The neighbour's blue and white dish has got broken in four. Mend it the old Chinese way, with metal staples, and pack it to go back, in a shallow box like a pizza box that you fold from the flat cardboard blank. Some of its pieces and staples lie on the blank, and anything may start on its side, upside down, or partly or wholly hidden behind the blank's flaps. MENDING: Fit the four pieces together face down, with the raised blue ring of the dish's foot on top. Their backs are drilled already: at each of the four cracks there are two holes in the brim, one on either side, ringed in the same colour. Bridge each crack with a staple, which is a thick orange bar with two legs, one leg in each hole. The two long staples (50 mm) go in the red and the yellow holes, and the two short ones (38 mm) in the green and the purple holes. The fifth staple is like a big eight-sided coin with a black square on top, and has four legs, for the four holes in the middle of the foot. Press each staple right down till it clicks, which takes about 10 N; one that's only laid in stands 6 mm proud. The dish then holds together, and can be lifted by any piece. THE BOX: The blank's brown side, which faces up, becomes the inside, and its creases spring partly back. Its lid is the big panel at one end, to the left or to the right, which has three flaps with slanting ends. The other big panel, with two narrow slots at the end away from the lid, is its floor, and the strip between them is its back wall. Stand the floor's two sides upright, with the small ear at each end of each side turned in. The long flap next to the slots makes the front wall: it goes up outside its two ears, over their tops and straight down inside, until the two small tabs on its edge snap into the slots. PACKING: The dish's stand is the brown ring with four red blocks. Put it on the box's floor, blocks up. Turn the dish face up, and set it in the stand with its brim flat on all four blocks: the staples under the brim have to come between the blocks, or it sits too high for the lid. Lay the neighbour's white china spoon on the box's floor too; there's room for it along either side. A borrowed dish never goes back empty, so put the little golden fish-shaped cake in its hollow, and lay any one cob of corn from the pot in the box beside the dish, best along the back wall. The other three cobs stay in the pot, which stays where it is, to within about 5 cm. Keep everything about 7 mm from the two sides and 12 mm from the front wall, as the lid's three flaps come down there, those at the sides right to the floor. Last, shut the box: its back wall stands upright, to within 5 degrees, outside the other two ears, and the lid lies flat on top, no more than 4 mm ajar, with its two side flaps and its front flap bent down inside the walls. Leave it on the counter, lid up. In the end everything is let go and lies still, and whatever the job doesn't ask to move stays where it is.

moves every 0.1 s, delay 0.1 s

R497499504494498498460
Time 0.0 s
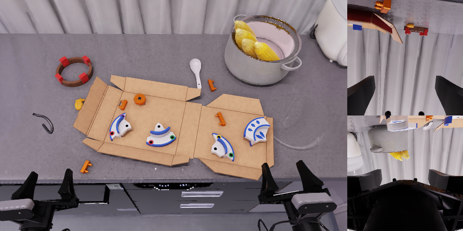C559 R569640304490504599401494491086 L423646300497511599401510496086

R493497507487497497460
R487484516480494494460
R482470522477492492478
R476470530476490490491
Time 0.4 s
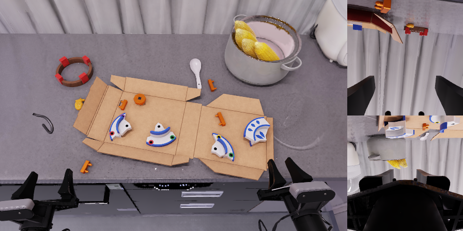C559 R567639306487520597401496488037 L423646300497511599401510496086

R473476535475489490500
R468495538472487488500
R464508538470486488500
R461523534469485489500
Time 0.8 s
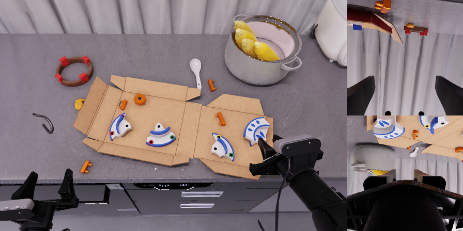C559 R558632318480550584403503475032 L423646300497511599401510496086

R460531531468485489500
R464537522471486490500
R467539515472486490500
R475534504478489493500
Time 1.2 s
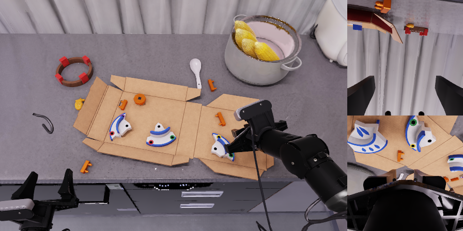C559 R545645329477579558409504459032 L423646300497511599401510496086

R481530497481491494500
R490522490486494496500
R496515487490496497500
R500505488494498499500
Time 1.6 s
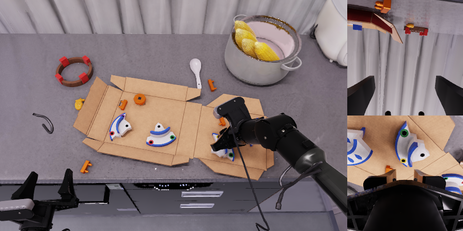C559 R539656331479590540413502451032 L423646300497511599401510496086

R501498489496499500500
R501496489497500500500
R501496489
R501495490
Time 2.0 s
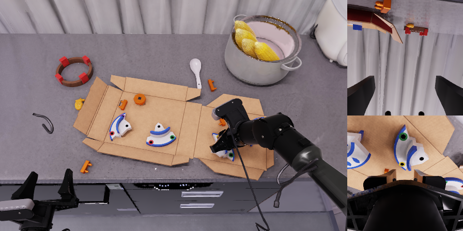C559 R539657331480590538414501450032 L423646300497511599401510496086

R501495490
R501495492
R500495495
R500496498
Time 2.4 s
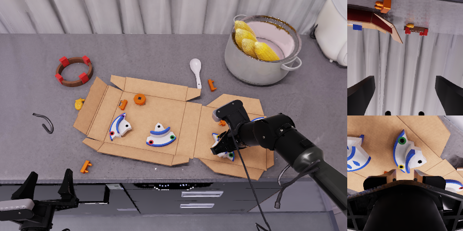C559 R540657329480591535414501450032 L423646300497511599401510496086

R499498499
hold
hold
hold
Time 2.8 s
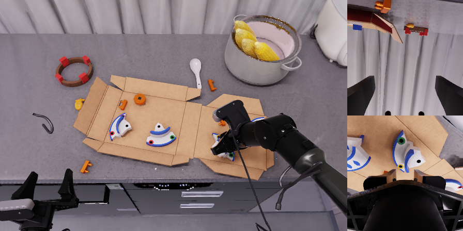C559 R540656328480591535414500450032 L423646300497511599401510496086

hold
R499506501
R498512502500499500500
R498512502
R498515502
R499517501
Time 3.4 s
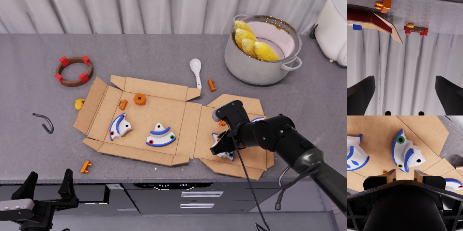C559 R539658329479591536413500450032 L423646300497511599401510496086

R499517501
R499517501
R499515501
R500514501
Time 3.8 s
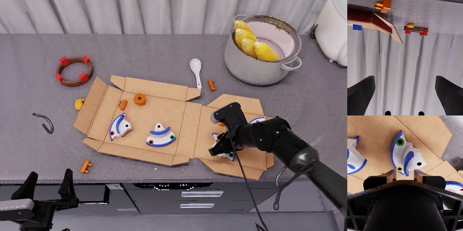C559 R539661329479591536413500450032 L423646300497511599401510496086

R500514501
R501511500
R502509500
R502507500
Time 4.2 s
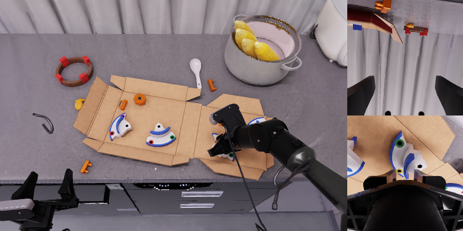C559 R538663330479591536414500449032 L423646300497511599401510496086

R502507499
R501507499
R501507499
R501505499
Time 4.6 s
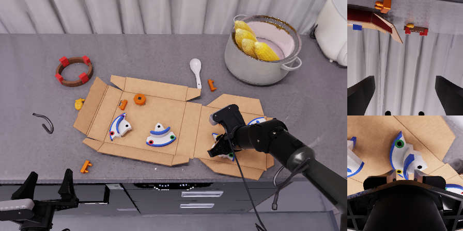C559 R538663330479591536414500449032 L423646300497511599401510496086

R501503500
hold
hold
hold
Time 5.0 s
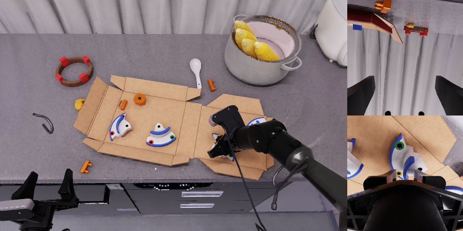C559 R538664330479591535414500449032 L423646300497511599401510496086

hold
R501500500500501500468
R501500500500501500468
R501500500500501500482
R501500500500500500494
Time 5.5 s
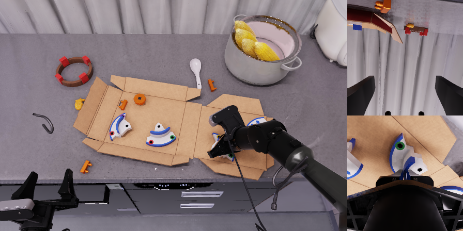C559 R538664330479591535414500449007 L423646300497511599401510496086

R500500500500500500494
R500500500500500500494
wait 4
R500492501
R500483502501500500494
R488457523506498502494
R476432545511496504494
R468437553510493503494
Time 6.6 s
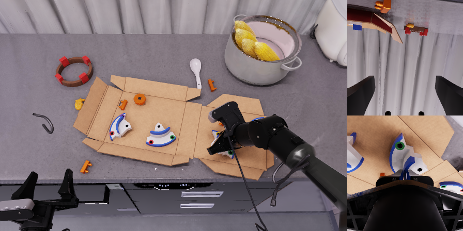C559 R536658333478590537414500448007 L423646300497511599401510496086

R466457548505490501494
R468479536500489498494
R470487528498489498494
R472490521498490499494
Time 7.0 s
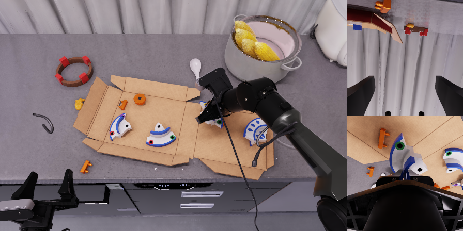C559 R527647350475589539419502442007 L423646300497511599401510496086

R475489516499491500494
R479491510499492500494
R483492506499493500494
R488494500499495500494
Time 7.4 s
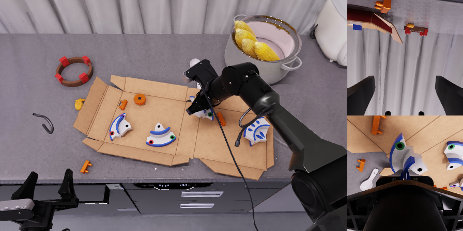C559 R520650357474591532424501435007 L423646300497511599401510496086

R491495496499496501494
R493492495500497501494
R494489495501498502494
R494492495
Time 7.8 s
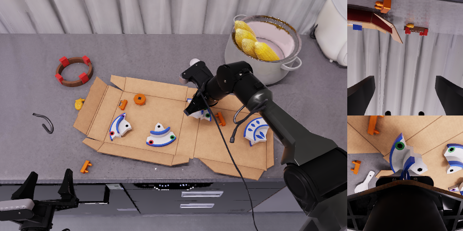C559 R520653357475592529425500433007 L423646300497511599401510496086

R494496496502498502494
R494508496502498502494
R494517497502498502494
R494517497502498502494
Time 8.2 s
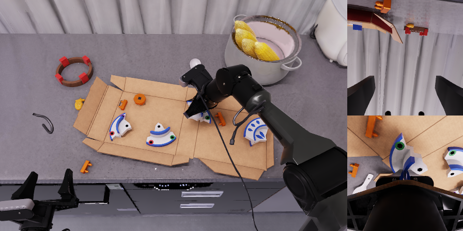C559 R520657356475593528426500433007 L423646300497511599401510496086

R494514498503499502494
R494502499503499502494
R493493499503499503494
R494489498502499502494
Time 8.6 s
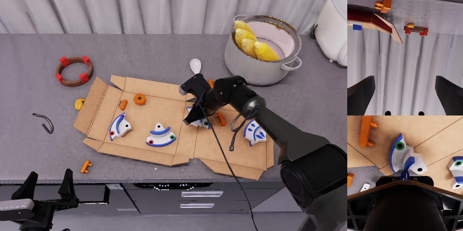C559 R520664356475592529426500433007 L423646300497511599401510496086

R494489497502499502494
R495489497502499502494
R495489497502499502494
R495489497
R496490498
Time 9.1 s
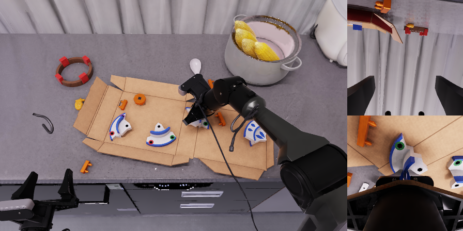C559 R519664356474592529426500433007 L423646300497511599401510496086

R498492500
R500495500
hold
hold
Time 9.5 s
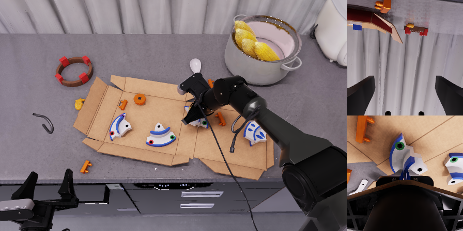C559 R518662355473591530426500432007 L423646300497511599401510496086

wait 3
R500503500
R500505500
R500507501
R500510501
R499508501
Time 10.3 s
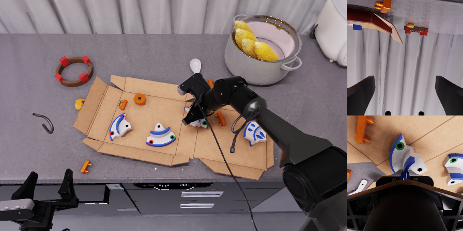C559 R518662355472591530427500432007 L423646300497511599401510496086

R499508501
R500508502
R500507502
R500506501
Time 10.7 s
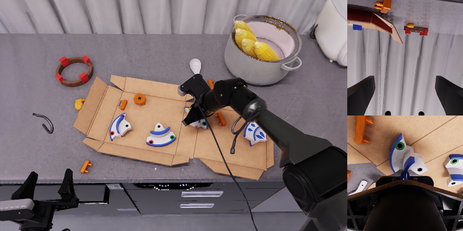C559 R518663355472591530427500432007 L423646300497511599401510496086

R500506501
R500506501
R500506501
R500505501
R500503501
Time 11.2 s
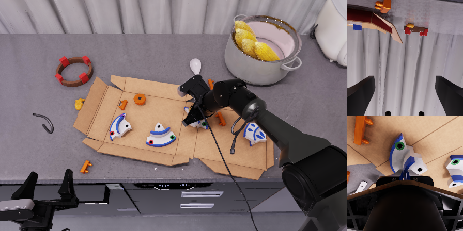C559 R518664355472591530427500432007 L423646300497511599401510496086

hold
hold
hold
R500501500500499500514 L505493503495503503460
R500500500500499500510 L510486507489507506460
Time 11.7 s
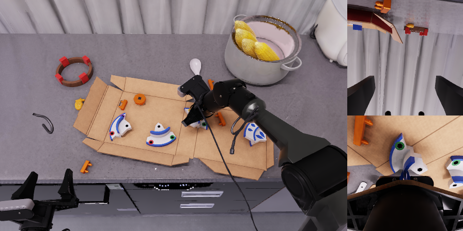C559 R518665355472591530427500432008 L423646300497512599401510496079

R500498500500499500507 L521459516486513511460
R500496499 L529431524487518514479
R503485497 L537427535487522517492
R504475496 L542437541486523517500
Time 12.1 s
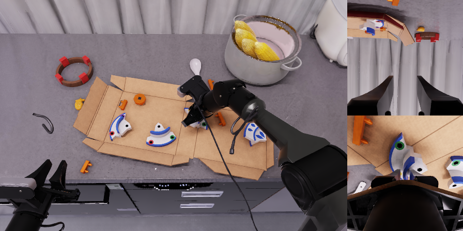C559 R518665355472591530427500432017 L430635305509529595400500510032

R521461495504506502500 L549460545483525518500
R538450495508512504500 L555476547481527517500
R558447492512518505500 L563492546480530517500
R568450489513521505500 L567500545481531517500
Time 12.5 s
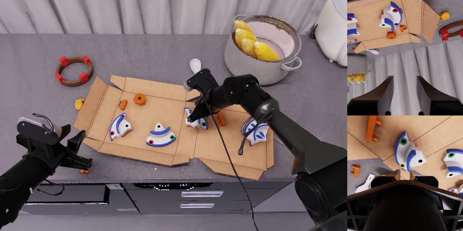C559 R524653354471589536423501436017 L445625321526553581409486538032

R572454484515523505500 L572510539482532515500
R572457480516524506500 L574518534482532514500
R572462474518525506500 L573524523483532512500
R571466469519525505500 L572529515484532511500
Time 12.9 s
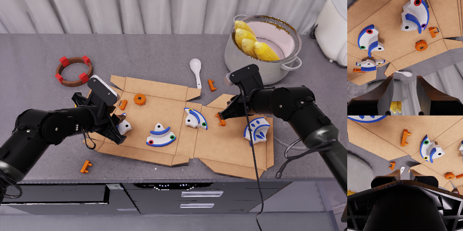C559 R549636346478578559408504460017 L470637338537579549434485574032

R568472463520526505500 L562530504485529508500
R566476459521527505500 L554528496486526506500
R563484453523529504500 L540520488488521504500
R561489450524530503500 L531513484490517503500
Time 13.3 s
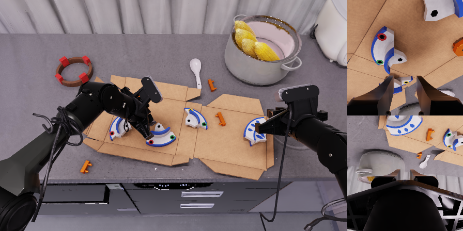C559 R568627332491563577401504485017 L486653342538589526456493590032

R551495455522527502500 L519501481493511501500
R543499463519524501500 L511493480494508499500
R527500482512515500500 L506483482497505498500
R516498496506508500500 L505479484498504497500
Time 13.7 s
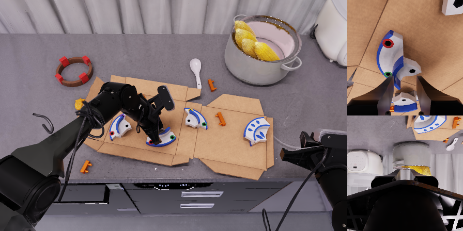C559 R582626315512543589401500513017 L491662341535592515466498594032

R510498506502504499500 L504479485498503497500
R508498508 L504479485498503497500
R507499509 L504479484498503497500
R507499509 L504479485498503497500
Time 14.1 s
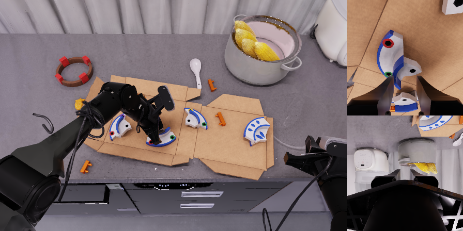C559 R585625313517539590402499518017 L491662341536592514466499594032

R505500508 L503480487498503497500
R503500505 L502481491
R501500503 L501486496
L500492499
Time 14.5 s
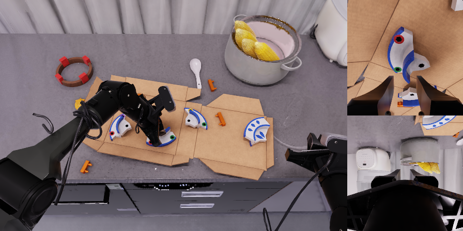C559 R586625315518540590402500519017 L492658337538592511469501595032

L500498500
hold
hold
hold
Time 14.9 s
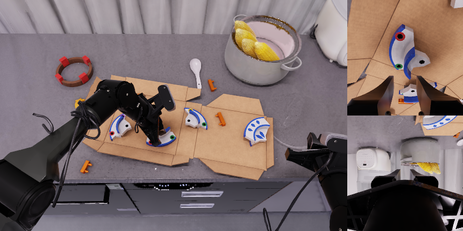C559 R586625315518540590402500520017 L492657337538592511469501595032

L500506501
L501511502
L501511502
L501514503501499500500
L501516503
L502517502
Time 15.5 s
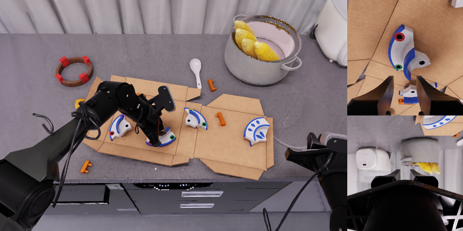C559 R586625315518540590402500520017 L492658337539591512469500595032

L502517502
L502517502
L502517502
L502517501
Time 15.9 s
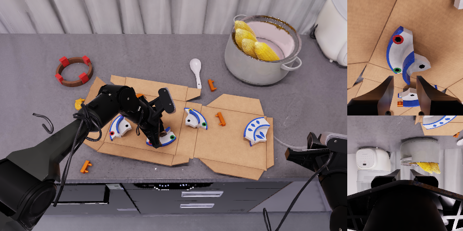C559 R586625315518540590402500519017 L492661338539591513469500595032

L502515501
L502512500
L501510500
L501510500
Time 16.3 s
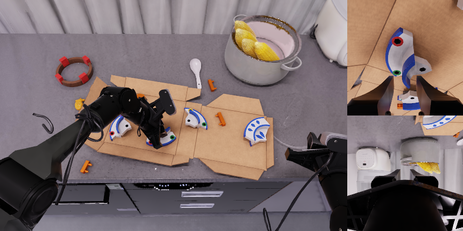C559 R586625315518540590402500519017 L493662338539591513469500595032

L500510500
L500510501
L500508501
L500505500
hold
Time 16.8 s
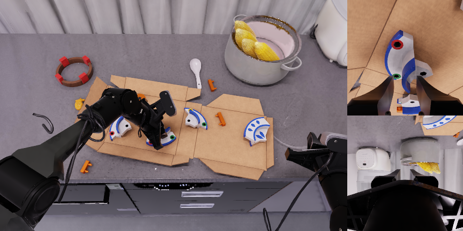C559 R586625315518540590402500519017 L493664338539591513469500595032

hold
hold
hold
L500499500500500500468
